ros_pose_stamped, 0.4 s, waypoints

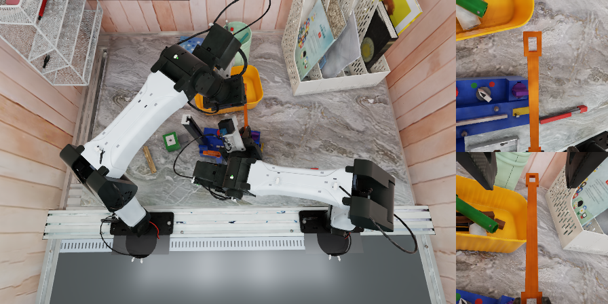R 242 -27 184, 93 -21 -31, -5 -89 45, 13. L 302 -2 243, 20 -44 -87, -8 -90 44, 41. Camera -18 20 808, 30 1 -95, -1 -100 -1
right_pose: {position: {x: 0.2421, y: -0.0266, z: 0.1843}, orientation: {x: 0.803, y: 0.106, z: 0.550, w: 0.205}}
right_gripper: {position: 0.0131}
left_pose: {position: {x: 0.3021, y: -0.0017, z: 0.2434}, orientation: {x: 0.968, y: -0.014, z: 0.104, w: 0.228}}
left_gripper: {position: 0.0413}

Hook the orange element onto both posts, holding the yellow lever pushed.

right_pose: {position: {x: 0.2422, y: -0.0266, z: 0.1843}, orientation: {x: 0.802, y: 0.106, z: 0.550, w: 0.206}}
right_gripper: {position: 0.0000}
left_pose: {position: {x: 0.3145, y: -0.0228, z: 0.2033}, orientation: {x: 0.964, y: -0.002, z: 0.130, w: 0.232}}
left_gripper: {position: 0.0416}
